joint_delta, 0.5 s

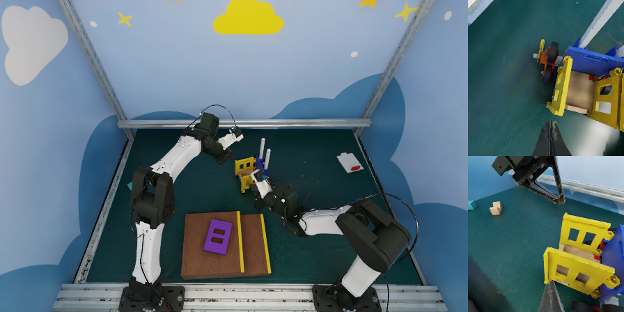R joints 40 98 36 42 -1 0, 351 -20 115, 72 60 -34, 64 -77 0, 0. L joints -20 124 109 -46 25 31, 476 58 142, 28 -55 -79, -85 -52 6, 0. Camera -126 36 892, 63 1 -78, 0 -100 -1

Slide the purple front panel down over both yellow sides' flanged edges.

R500500500500500501500 L454419471340462341500
